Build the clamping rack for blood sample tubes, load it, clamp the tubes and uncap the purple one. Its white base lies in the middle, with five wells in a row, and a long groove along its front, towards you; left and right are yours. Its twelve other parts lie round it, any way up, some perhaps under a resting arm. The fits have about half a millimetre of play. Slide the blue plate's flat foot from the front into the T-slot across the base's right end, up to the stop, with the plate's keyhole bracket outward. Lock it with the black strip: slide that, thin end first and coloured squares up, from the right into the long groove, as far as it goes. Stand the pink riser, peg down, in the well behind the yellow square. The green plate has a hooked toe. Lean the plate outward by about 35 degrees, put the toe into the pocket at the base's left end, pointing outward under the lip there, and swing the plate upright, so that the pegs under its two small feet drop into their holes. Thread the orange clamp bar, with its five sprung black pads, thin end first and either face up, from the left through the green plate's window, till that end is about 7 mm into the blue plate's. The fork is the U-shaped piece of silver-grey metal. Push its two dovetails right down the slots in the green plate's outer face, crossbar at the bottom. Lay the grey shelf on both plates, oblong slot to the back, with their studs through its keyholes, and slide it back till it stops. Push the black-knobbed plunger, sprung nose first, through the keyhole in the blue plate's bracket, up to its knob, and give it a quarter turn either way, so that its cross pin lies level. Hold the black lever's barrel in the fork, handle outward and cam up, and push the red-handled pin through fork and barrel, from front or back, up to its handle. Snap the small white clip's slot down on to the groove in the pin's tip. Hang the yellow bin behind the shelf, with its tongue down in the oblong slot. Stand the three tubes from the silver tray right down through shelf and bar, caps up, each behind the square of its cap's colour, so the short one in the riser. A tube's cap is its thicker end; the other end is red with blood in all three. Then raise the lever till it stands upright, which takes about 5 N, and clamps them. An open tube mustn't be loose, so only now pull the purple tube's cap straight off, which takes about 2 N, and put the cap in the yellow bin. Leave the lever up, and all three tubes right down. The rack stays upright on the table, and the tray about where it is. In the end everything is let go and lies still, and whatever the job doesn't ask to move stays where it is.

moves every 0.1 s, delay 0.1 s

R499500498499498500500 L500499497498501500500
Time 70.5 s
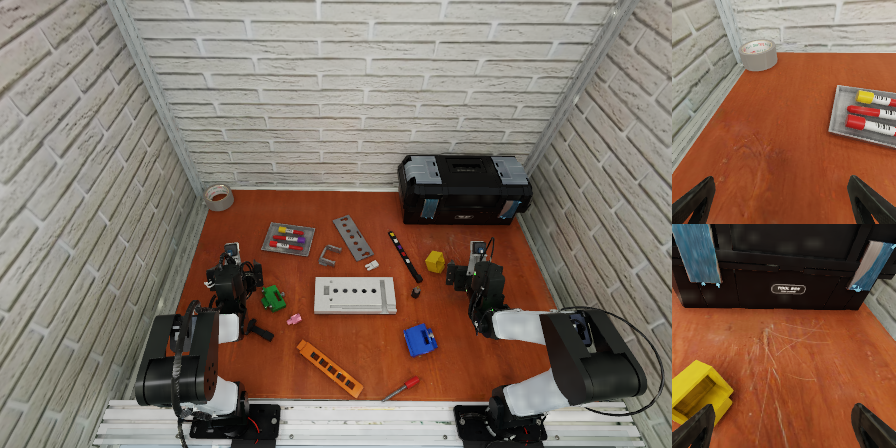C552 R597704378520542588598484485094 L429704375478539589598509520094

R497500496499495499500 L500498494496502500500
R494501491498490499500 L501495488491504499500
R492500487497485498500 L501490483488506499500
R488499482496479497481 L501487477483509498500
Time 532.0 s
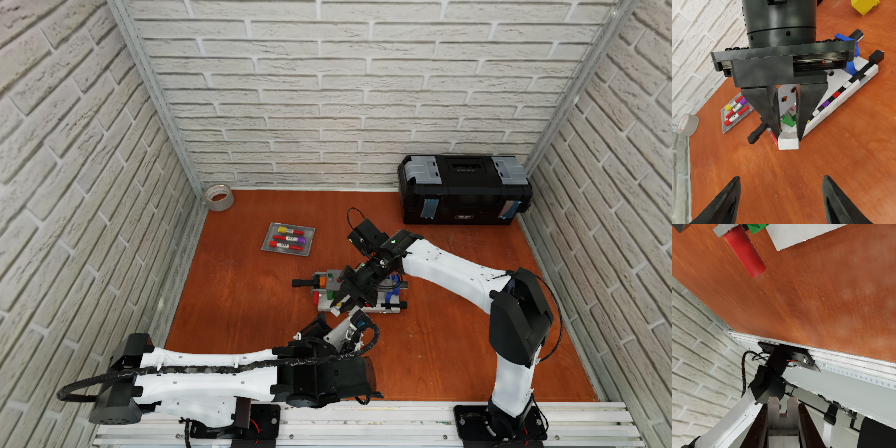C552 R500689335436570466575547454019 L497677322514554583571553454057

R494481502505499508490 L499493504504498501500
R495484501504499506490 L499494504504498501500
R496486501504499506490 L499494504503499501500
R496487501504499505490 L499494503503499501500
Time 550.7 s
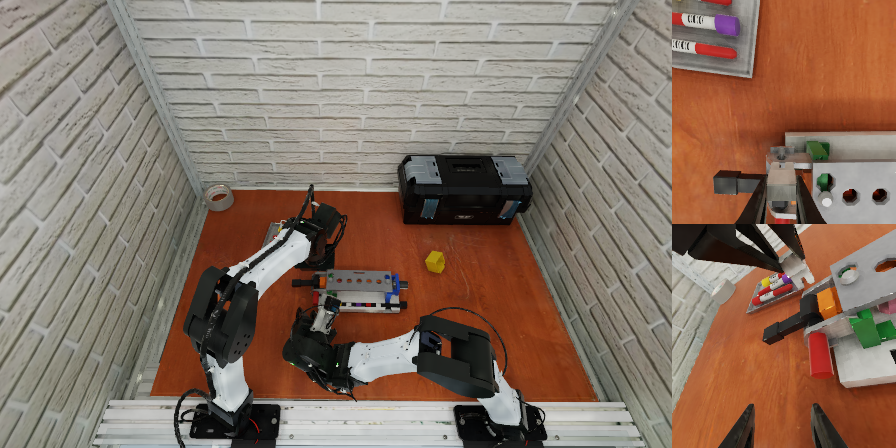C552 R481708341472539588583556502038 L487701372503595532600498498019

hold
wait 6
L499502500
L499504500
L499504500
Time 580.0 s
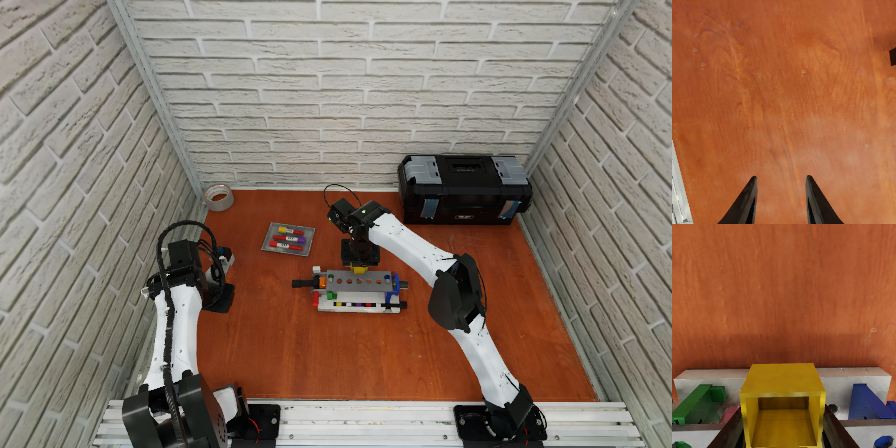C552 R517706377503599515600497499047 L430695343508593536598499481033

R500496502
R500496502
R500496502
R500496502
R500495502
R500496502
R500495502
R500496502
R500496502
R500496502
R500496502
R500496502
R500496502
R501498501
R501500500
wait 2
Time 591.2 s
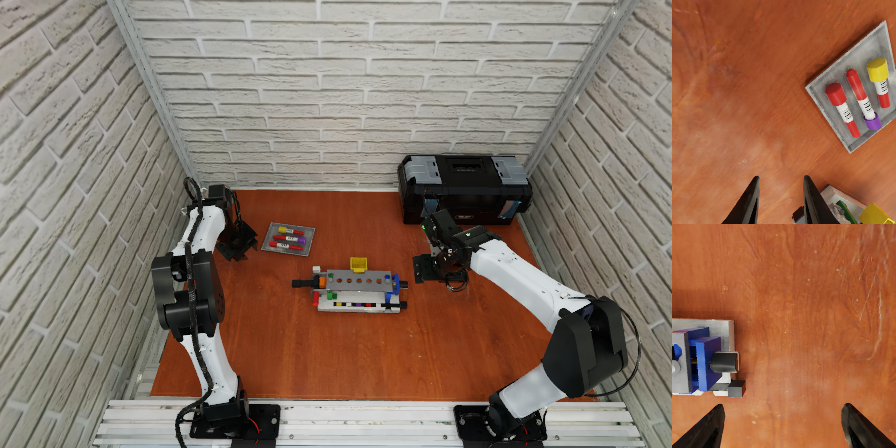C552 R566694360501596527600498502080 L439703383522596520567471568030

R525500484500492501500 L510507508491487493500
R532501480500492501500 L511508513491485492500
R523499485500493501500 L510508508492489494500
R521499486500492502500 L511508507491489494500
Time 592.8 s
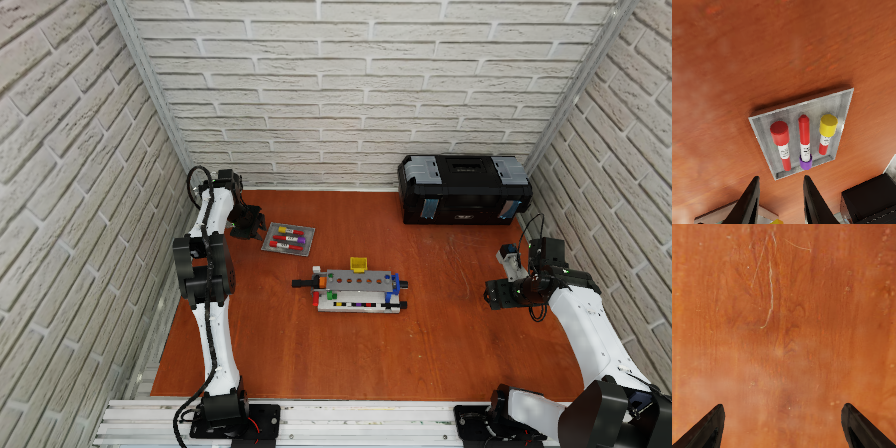C552 R607693347501593537599495509080 L444707403534592519525472593030

R497502491498492504500 L508508497493496497500
R496502492498493504500 L508508496493496497500
R496502491498494505500 L508508496493496498500
R496502491498494505500 L508508498493497498500
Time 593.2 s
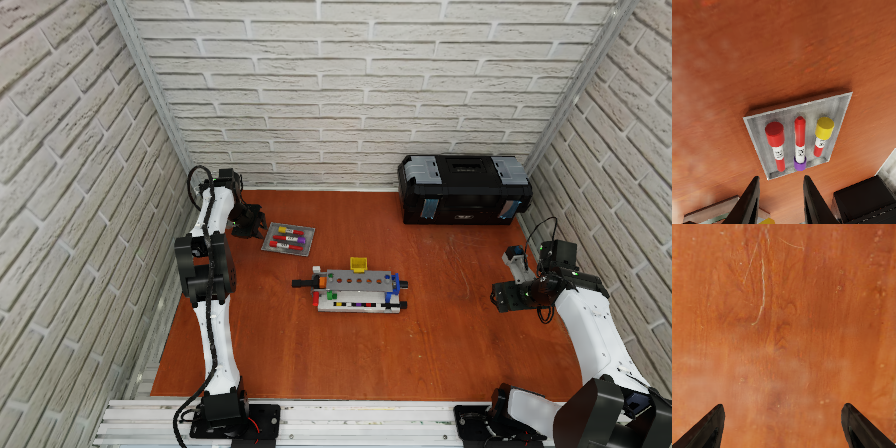C552 R610693346500593537599495512080 L444707404535592518521473594030

R496502491498494505500 L508509498493497498500
R493502492498494505500 L507509496494498498500
R491502493498495505500 L507509493494498498500
R489502494498495505500 L506508492494499498500
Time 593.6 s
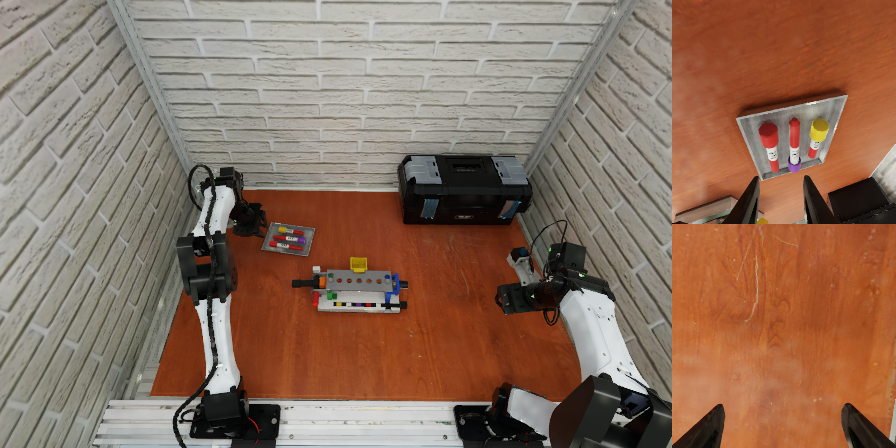C552 R613694345500593538599495513080 L445707405535592518518474595030

R488502494497496505500 L506508493494499499500
R488501494497496505500 L506508492494500499500
R488501494497496505500 L505508493495500499500
R489501495498496505500 L505508493495500499500
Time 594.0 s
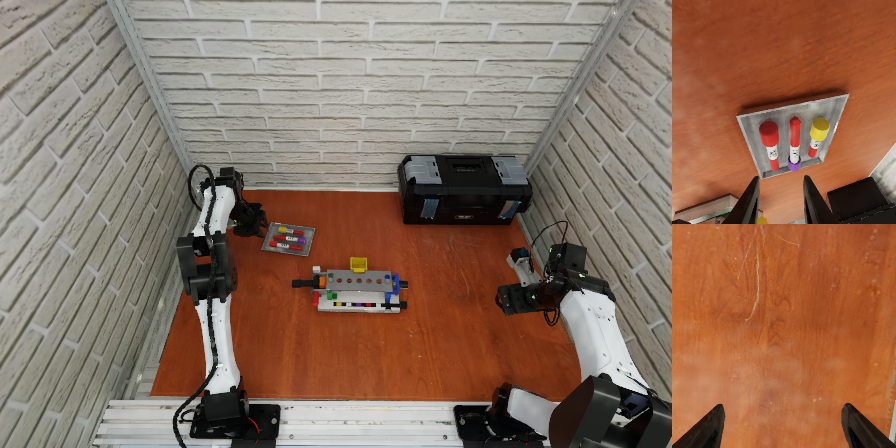C552 R613694344500593538599495514080 L445707405536592518517474595030

R489501495498497505500 L505508494495500499500
R489501495498497505500 L505508494495500499500
R489501495498497505500 L505508494495500499500
R489501495498497505500 L505508494495500499500
R489501495498497505500 L505508494495500499500
R489501495498497505500 L505507494496500500500
R490501496498497505500 L504505495497500500500
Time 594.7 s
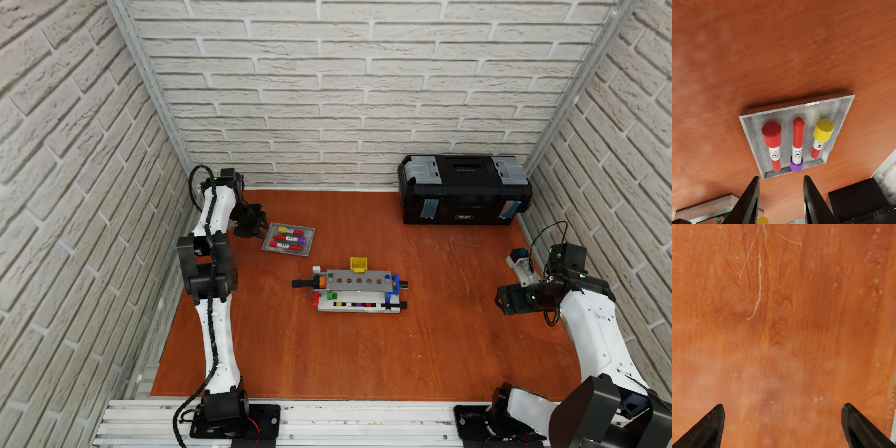C552 R612694344499593537599496514080 L445708405536592516517476596030

R492501497498498503500 L503502497
R495500498 L501502497
R497500499 L500501497
L500501497
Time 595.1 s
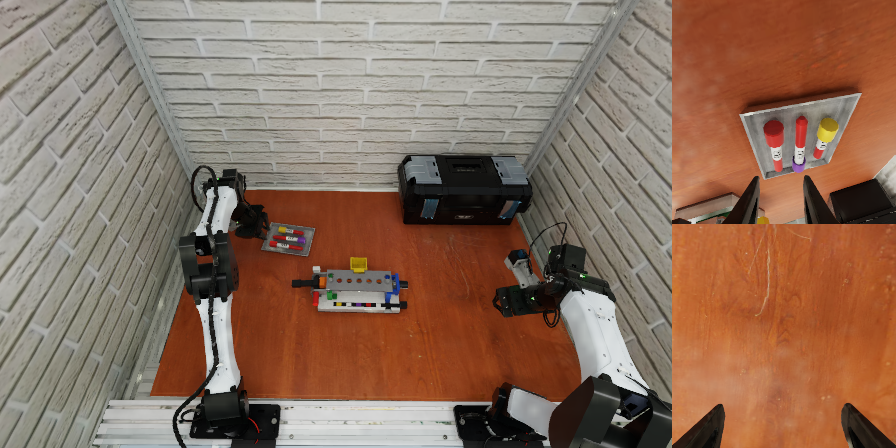C552 R611694343496593536599499515080 L446709404537592515518477596030

L500502497
L500501498
L500502498
L500501498
L500501498
L500501498
L500501498
L500501498
R501499502 L500501498
R501499502 L501505499
L503510499
L506518499499499501500
L508525499
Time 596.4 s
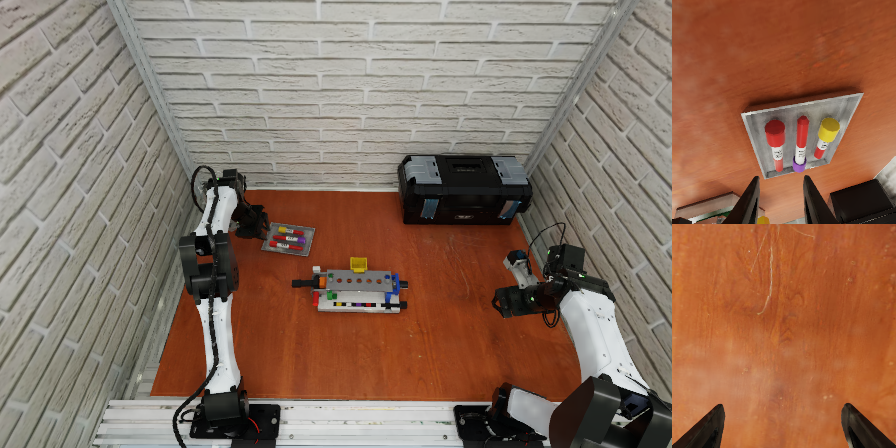C552 R610694343495593535599499516080 L447710404537592514517478596030

R501499501 L506521500
R501499501 L504517503502499503500
L502516504502499503500
L501517502501499503500
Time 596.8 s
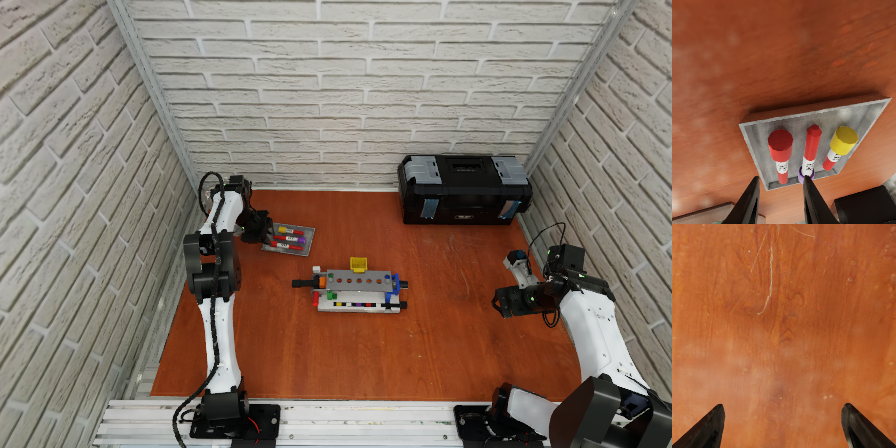C552 R610694343495593535599499516080 L449715403537592513517480596030

L501513503502499503500
L500512503501499503500
L500513501501499503500
L500512501501499503500
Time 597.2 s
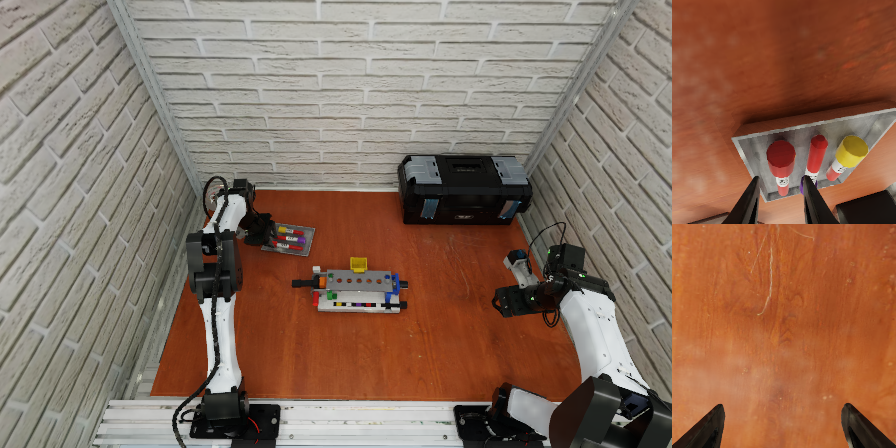C552 R610694343495593536599499516080 L451718404537592514517479596030

L500515500500499503500
L498511500500499503500
L498508501500499503500
L497508499500499503500
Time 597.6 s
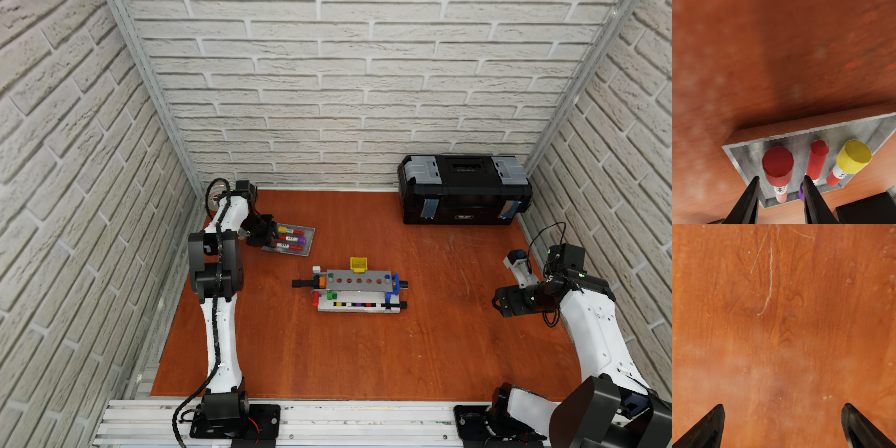C552 R610694343495593536599499516080 L452720404537592515517478596030

L497508498499499503500
L497508498
L497507498
L497507498
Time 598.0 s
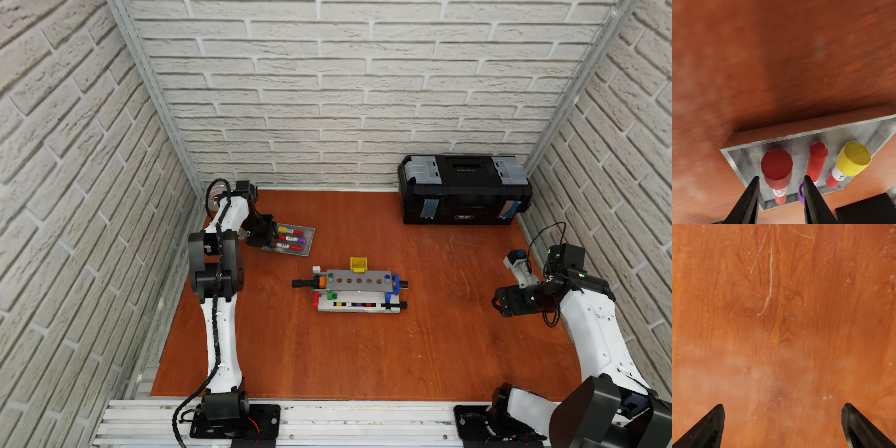C552 R610694343495593536599499516080 L452720404536592515516478596030

L497507498
L497507498
L498506498
L499505498
L499503499
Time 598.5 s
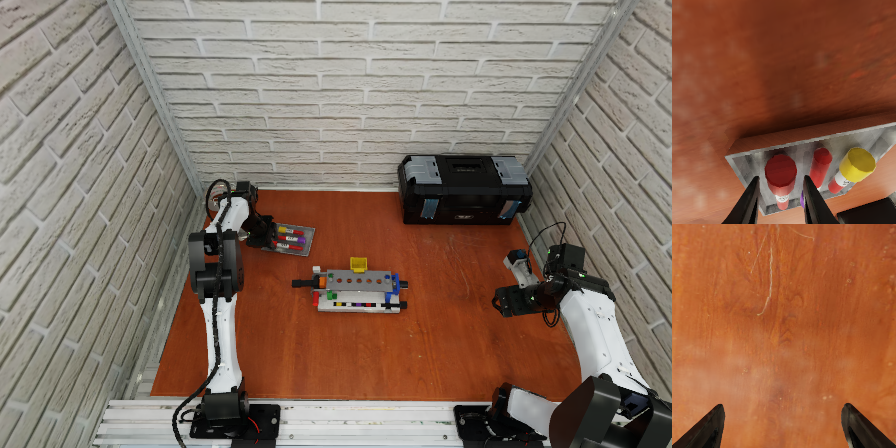C552 R610694343495593536599499516080 L451721404535593515516479596030

hold
hold
hold
hold
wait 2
